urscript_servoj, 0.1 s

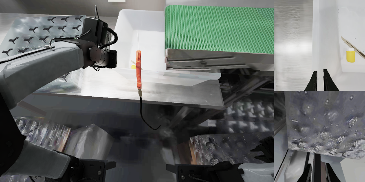R joints -71 131 65 -37 1 -3, 93 -509 -115, -8 21 -97, -93 -37 0, 27. L joints -13 98 66 -24 -5 -8, 423 150 102, 56 -4 -83, -5 -100 1, 13. Camera 49 2 559, 45 4 -89, 5 -100 -2
servoj([-1.2423, 2.2823, 1.1369, -0.6530, 0.0118, -0.0503]) # right
rq_move(181) # right
servoj([-0.2230, 1.7036, 1.1512, -0.4253, -0.0924, -0.1446]) # left
rq_move(220) # left

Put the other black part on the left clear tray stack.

rq_move(182) # right
servoj([-0.2156, 1.7409, 1.1845, -0.4359, -0.1226, -0.1790]) # left
rq_move(227) # left
